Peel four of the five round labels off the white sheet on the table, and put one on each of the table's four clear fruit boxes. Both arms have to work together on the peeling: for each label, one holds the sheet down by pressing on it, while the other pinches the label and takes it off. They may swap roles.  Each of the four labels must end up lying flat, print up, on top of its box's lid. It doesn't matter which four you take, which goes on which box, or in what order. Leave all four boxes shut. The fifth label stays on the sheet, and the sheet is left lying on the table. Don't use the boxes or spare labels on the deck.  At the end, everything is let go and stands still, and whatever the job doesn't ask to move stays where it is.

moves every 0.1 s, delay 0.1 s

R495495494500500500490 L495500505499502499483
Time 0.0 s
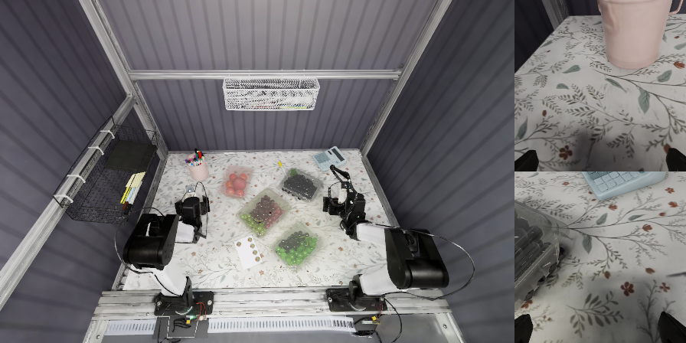C549 R584701380499553585600507497094 L423703383468539586595511530093

R490491489499499500490 L490501510498503499483
R475480476498498499485 L493499509494508496474
R464470468497497499490 L498498506491513494482
R454468460495496499485 L522496485486519491474
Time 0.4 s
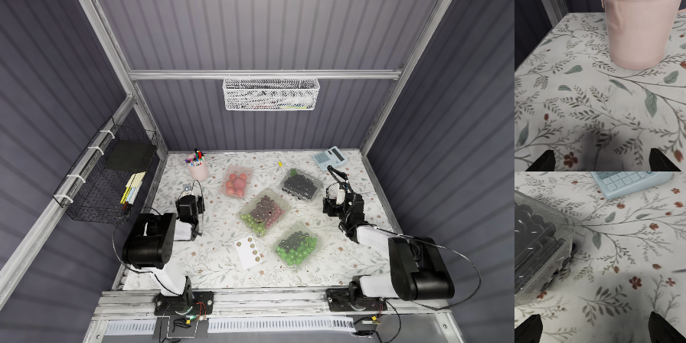C549 R574693373494552585600506504072 L420705384474546585597509524056

R453474455491497499490 L542492467484524489483
R452480456488499497485 L557493453483526488474
R452479458488500496490 L563504443480525489482
R453480460488501496485 L566517436477524489475
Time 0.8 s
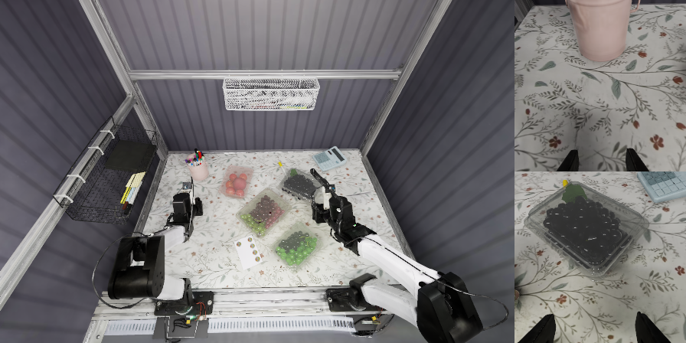C549 R555685362485557581599505514055 L432697376496554584600501504026

R455482460488502495490 L564520433476522490483
R455484462489502495485 L560519433477520489482
R453488463490502494489 L558517433478519489491
R453493463490501494494 L556517433478518489500
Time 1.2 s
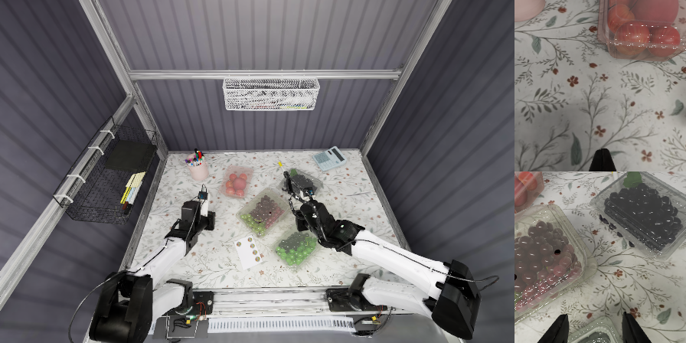C549 R531679347481567571597503523035 L455699355524568569597489477000

R452494463491501495500 L555517433477518489500
R451500464492501495500 L554517435477519489500
R450505464492500496500 L553517436476519489500
R453517463492499496500 L548518442476520488500
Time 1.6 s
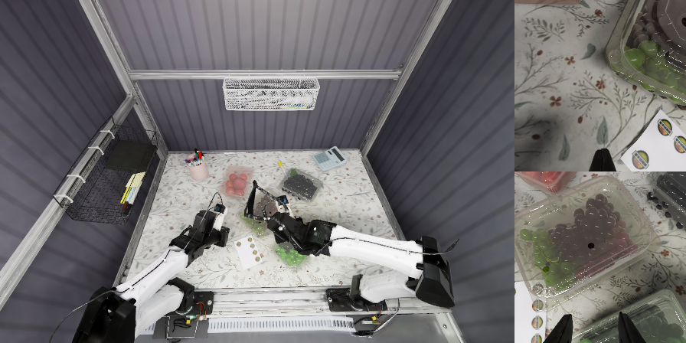C549 R513679336480574564596501529035 L471702339542575550589476461000

R456526463493499496500 L543518447476521487500
R464539466494499497500 L525518466479519489500
R470549468495499498500 L512515480482516490500
R480551475496500500500 L503508492489513491500
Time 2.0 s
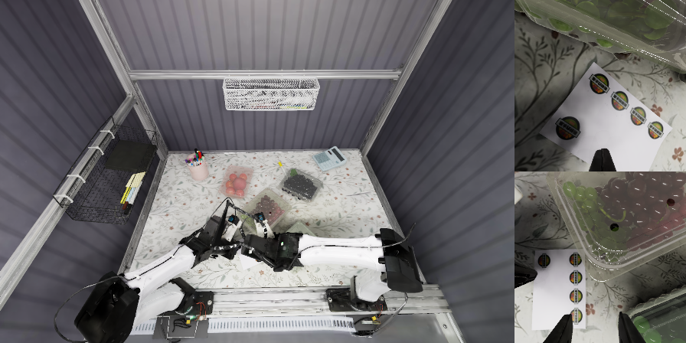C549 R500692324481580557594497534035 L480709327556580523578458453000

R487553479497500502500 L500500500495510492500
R492542486498500503500 L504493502499509493500
R493531490499500504500 L505491501501507495500
R492514495499501504500 L505491500501505496500
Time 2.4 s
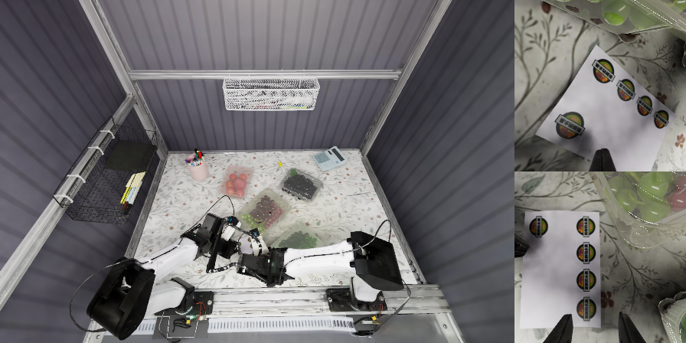C549 R498708318482582554593497535035 L479711327561578515573452451000

R493505497500501503500 L504493499500503497500
R496502498 L503493500500502498500
R498501498 L502494500
R499502498 L502495501
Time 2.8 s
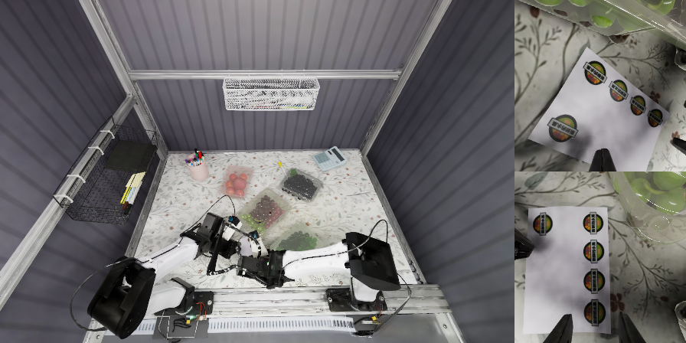C549 R497708318480582554594500535035 L480710327562577514572452450000

R499502498 L501496500
R500502498 L500497500
hold
hold
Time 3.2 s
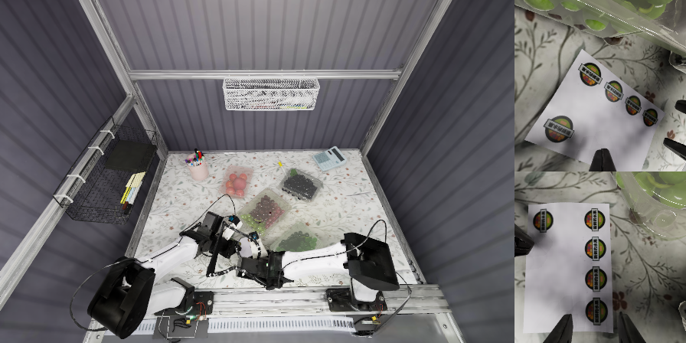C549 R497709317480582554594500535035 L480709326563577513571451449000

hold
hold
hold
hold
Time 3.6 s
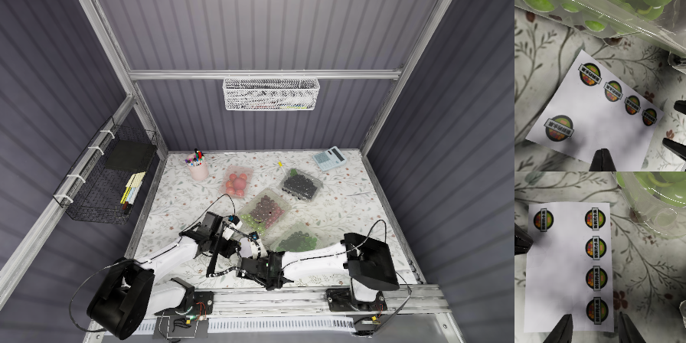C549 R497709317481582554594499535035 L480709327563577513571451449000

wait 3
L500507503
L500513505
R499503503 L500516505
R498507506 L500516502
R498510505 L500513499
R498510505 L498513496
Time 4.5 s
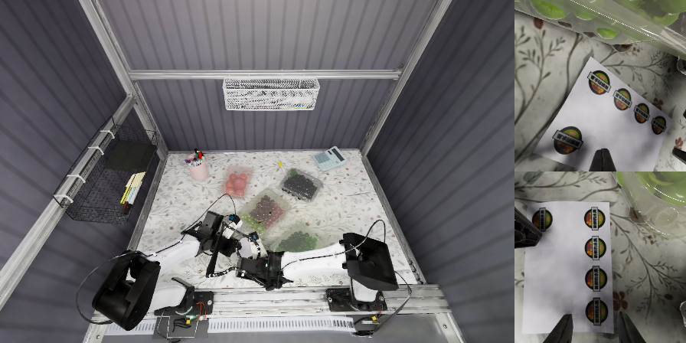C549 R497711318481582554594499535035 L480711329563576515571451449000

R499510503 L497513494498500501500
R500511503 L496514493497500502500
R503513502 L495514492496500503500
R506515502 L494515491496500503500
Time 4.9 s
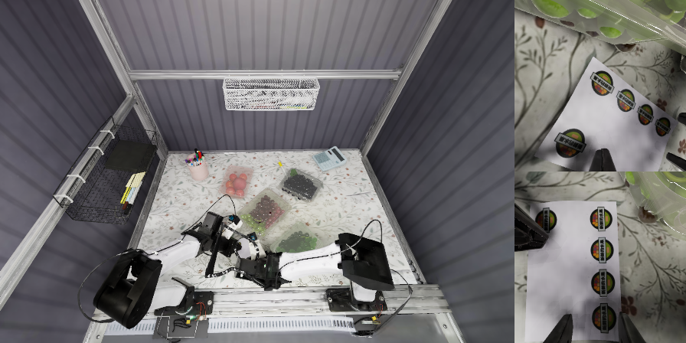C549 R495712318480582554594500535035 L480712329563577514571451449000

R506513502 L495513491496500503500
R505509502 L495513492497500503500
R504506503 L495512492497500503500
R504506502 L495512492497500503500
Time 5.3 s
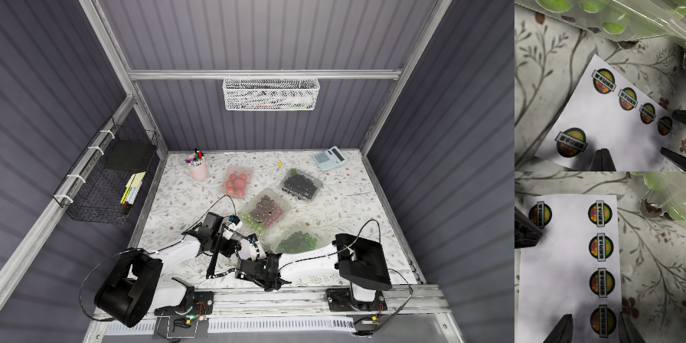C549 R495714318479582554594501535035 L480713329563577514571451449000

R505506502 L495512492497500503500
R505506502 L495512492497500503500
R505505502 L496510494497499502500
R503503502 L497506497
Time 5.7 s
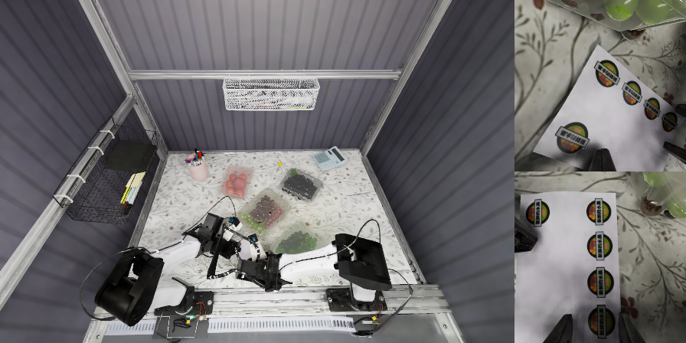C549 R496715318480582554594500535035 L479714327562577513571451449000

R501502502 L497506497
L497506497
L497506496498499502500
L497505496498499502500
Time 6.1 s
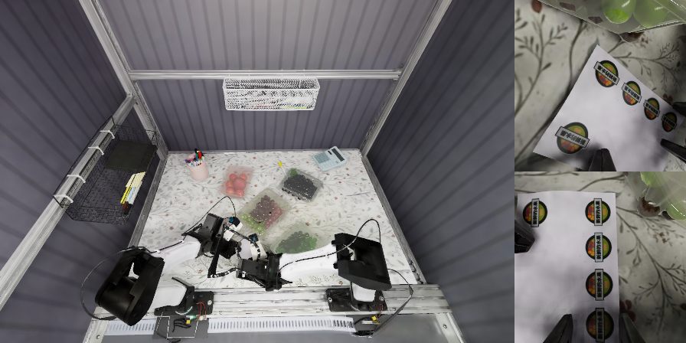C549 R496715318480582554594500535035 L480714328563577513571451449000

L496505496497499502500
L496505495497499502500
L496505495497499502500
L496505495497499503500
L496505496497499503500
R501500500499500500476 L496505496497499502500
